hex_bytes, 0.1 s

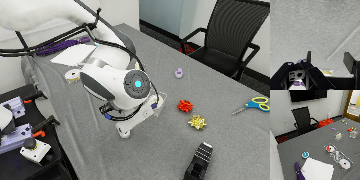R -117 520 471, -31 78 54, -83 6 -56, 62. Camera 632, -4 68 73, 100 5 0

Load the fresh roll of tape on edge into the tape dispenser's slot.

8C081A78E8207BE850499
